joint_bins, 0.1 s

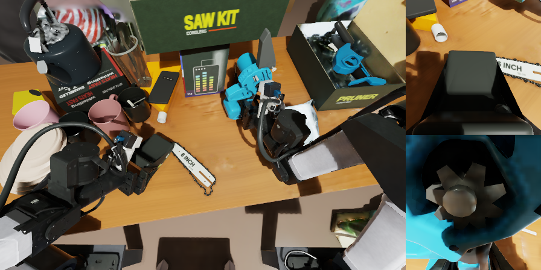R joints 21 115 34 76 3 5, 442 -134 112, 94 32 -8, 32 -95 -8, 39. L joints -23 59 15 4 9 5, 253 169 66, 63 -43 -64, -53 -85 5, 80. Camera 62 -3 556, 49 1 -87, 1 -100 -1

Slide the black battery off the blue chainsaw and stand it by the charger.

128 135 128 135 128 128 0 122 113 124 112 109 112 113
